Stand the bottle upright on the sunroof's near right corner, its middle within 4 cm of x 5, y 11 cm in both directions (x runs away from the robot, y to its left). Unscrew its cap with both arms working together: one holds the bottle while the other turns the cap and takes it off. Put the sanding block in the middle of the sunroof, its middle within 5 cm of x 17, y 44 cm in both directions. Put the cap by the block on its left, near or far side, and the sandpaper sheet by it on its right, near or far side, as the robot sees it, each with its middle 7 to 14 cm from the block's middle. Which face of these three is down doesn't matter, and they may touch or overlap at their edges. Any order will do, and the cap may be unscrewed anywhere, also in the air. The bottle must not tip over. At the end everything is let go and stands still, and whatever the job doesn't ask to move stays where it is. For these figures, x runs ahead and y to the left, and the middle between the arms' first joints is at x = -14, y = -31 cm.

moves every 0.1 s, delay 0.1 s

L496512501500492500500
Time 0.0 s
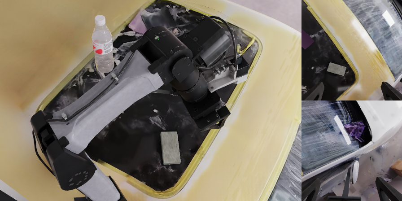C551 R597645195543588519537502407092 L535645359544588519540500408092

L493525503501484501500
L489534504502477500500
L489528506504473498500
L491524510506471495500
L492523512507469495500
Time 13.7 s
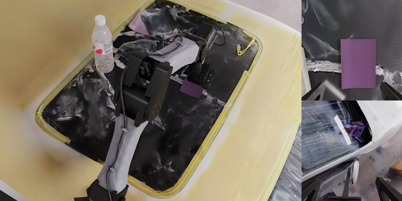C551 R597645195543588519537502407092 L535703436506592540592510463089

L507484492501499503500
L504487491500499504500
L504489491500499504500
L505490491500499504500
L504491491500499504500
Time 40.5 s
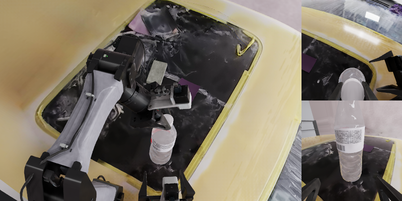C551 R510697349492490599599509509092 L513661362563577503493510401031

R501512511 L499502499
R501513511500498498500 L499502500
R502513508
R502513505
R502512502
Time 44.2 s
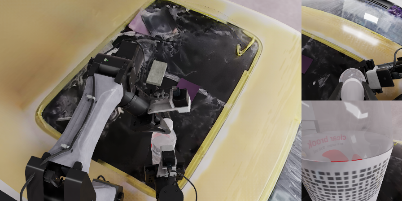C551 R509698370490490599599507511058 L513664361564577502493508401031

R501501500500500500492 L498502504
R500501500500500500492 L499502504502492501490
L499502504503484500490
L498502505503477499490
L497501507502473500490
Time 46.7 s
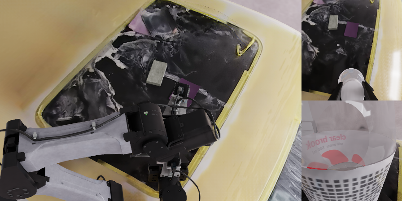C551 R512698370493490599599509508058 L515664363512568572597507478030

R496499499 L484491503504474500490
R496500499 L484488502503482501490
R495500499 L485486501503490502490
R495500499 L486487501502494503490
R496500499 L488485501503496505490
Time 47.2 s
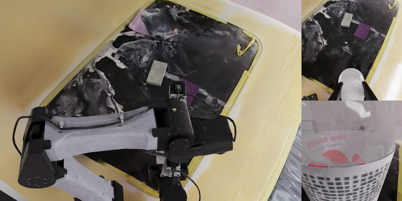C551 R512698370492490599599508508058 L514663364497568574600503501030

R496500499 L489484501503497506490
R496501499 L489483501503498506490
R497501499 L489482501503498506490
R497500499 L489484501503498506490
R497501499 L489487501503499507490
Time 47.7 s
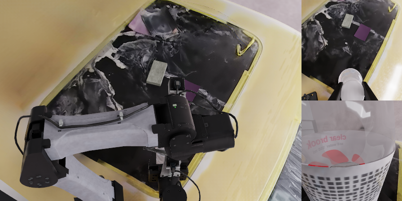C551 R511698370492490599599506509058 L515660364497568573600501503030

R498501500499500503490 L487491501503499508490
R499501500499500504490 L486492501503499508490
R499501500499500504490 L486492501503499508490
R499501500499500504490 L486492501503499508490
R499501500499500503490 L485493502503498509490
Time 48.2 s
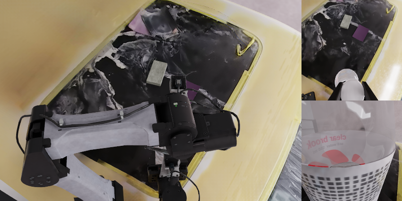C551 R511698370492489599599505509058 L516658364499567574600499503030

L484495502502499509490
L485498501501499509490
L487499500500499507490
L490499500500500505490
L494500500500500503490
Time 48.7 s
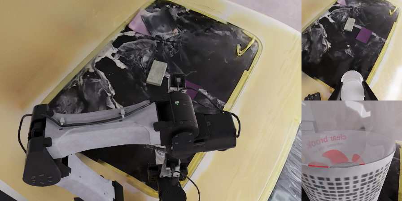C551 R511698370492490599599508509058 L513657364494566575600505504030

L497501500
hold
hold
hold
L497501514
L493501529
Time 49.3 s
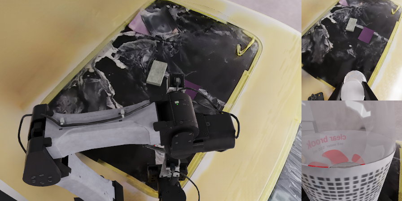C551 R511698370492490599599508509058 L512657365492565575600508504030

L492501541499502499490
L499502528499505498490
R500501500499500500514 L507505528498509498490
R500501500499500500505 L511508532498510497490
L506510542498508496490
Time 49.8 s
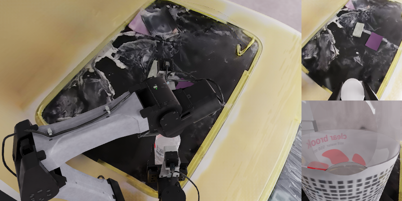C551 R510701370491493599599508509067 L504658378485566574599512509030

R503489501503500500500 L511506530499509495490
R505488501504501500514 L515505531500511493490
R505488501504501500514 L515507535501511493490
R505488501504501500508 L508511544501508493490
R506488501504501500500 L513507534502509493490
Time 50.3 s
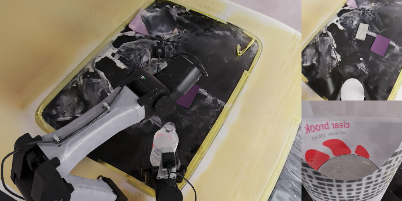C551 R509702370491494599599508510076 L500661389485568572599513508030

R507488501504501500516 L517509536502510493490
R507488501504501500516 L516512539502510493490
R506488501504501500508 L510516547502508494490
R505488501504501500500 L513512537503508494490
R503490501503500500500 L515510537504510493490
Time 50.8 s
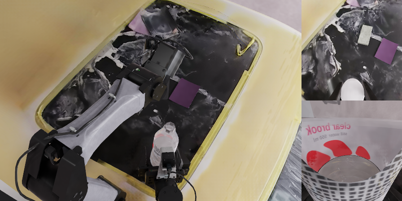C551 R509701370491493599599508510091 L496669403486571569599513507030

R503493500 L514510541505510493490
R502496500 L509514548505508493490
R503497500 L512511538504508494490
R503499491 L513509538505509493490
R504501482 L512508542506509493490
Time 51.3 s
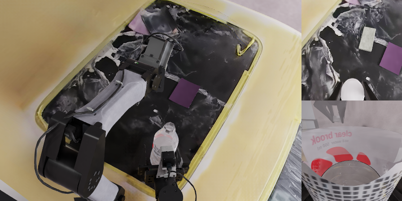C551 R509699370490491599599508511091 L495675413488572568599513504030

R504503474 L507512550506507493490
R504494481 L510507541506507493490
R504485476504501500500 L511501542508508493490
R505483469504501500500 L511496547510508492490
R506486460 L508500556510508492490
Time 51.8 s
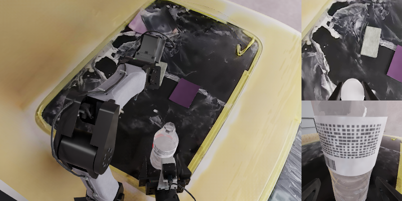C551 R509703360490494599599508511091 L492685424490575566599512502030

R505485471504501500500 L510498546509507493490
R505480472504501500500 L510498546509508493490
R506479469503501500500 L510497548510508493490
R506479462 L507501556510508493490
R505479473 L507499545509507494490
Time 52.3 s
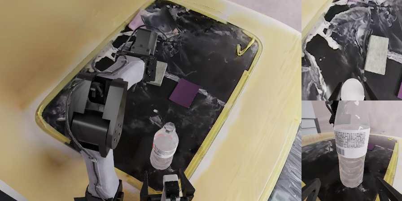C551 R510699348490493599599508511091 L490691436491575565599511501030

R505479480503501500500 L508500544509507494490
R505484482 L508501547510508494490
R505490479 L506505555510507494490
R505493483 L506503544509507494490
R504494490 L506504541509507494490
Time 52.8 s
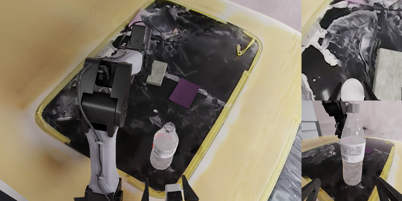C551 R511691340490490599599508511091 L487699449492576565599511500030

R504499494 L507502540509507494490
R504504495 L507504544510507494490
R504505495 L506505540509507495490
R504505495 L507501532508507495490
R504504496 L508498529509507495490
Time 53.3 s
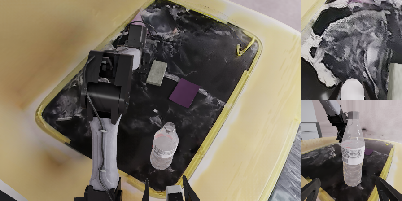C551 R511690339490490599599508511091 L485706457493576564599510498030

R503501498 L509496528509506494490
R502499499 L508498526509506495490
L508499525508506495490
L507498524508506495490
L507498524508506495490
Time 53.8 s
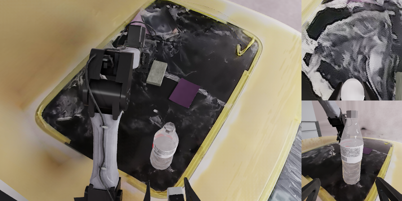C551 R512690339490490599599508510091 L485708460494576565599510497030

R500502500 L507500523508506495490
R500502500 L507501520507505495490
L507501517506505495490
L507501515505505495490
L507501514505505495490
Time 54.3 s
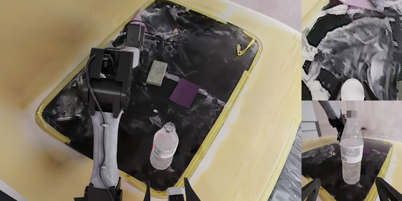C551 R512690339490490599599508510091 L485708463495574567600509497030

L507501513505505496490
L507501512505505496490
L507501510504505496490
L506501507503504497490
L504502504502502498490
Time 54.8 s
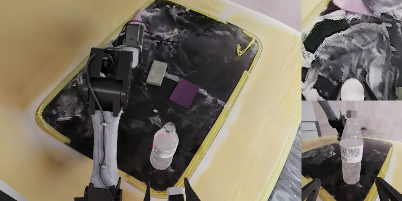C551 R512690339490490599599508510091 L486707466500571570600506494030

L503502501
L502502499
L501502498
L500502498
L500502498
L500502498
L500502498
L500502498
L500502498
L500502498
L500502498
L500502498
L500502498
L500502498
L500502498
L500502498
L500502498
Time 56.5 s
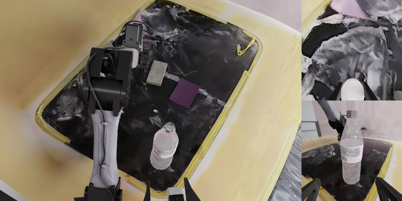C551 R512690339490490599599508510091 L487707467501570571600506493030

L500501497499500500524
L500500496498500500524
L499497494498500500518
L499494492
L498479484
